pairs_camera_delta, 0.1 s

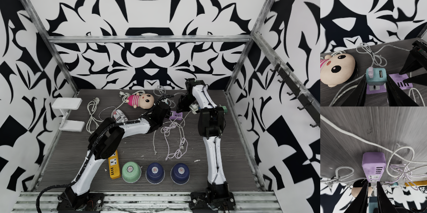R 116 25 1028, -44 55 71, -10 75 -65, 17. L 24 -5 991, 20 -45 87, 97 18 -13, 40. Camera 883, 1 -63 -78

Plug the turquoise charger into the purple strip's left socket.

R: position x=+1 y=-2 z=+1 rotation rx=+0.5 ry=+0.4 rz=+0.0 grip=-1 | L: position x=-1 y=+2 z=+12 rotation rx=+1.1 ry=-2.8 rz=-4.9 grip=-15
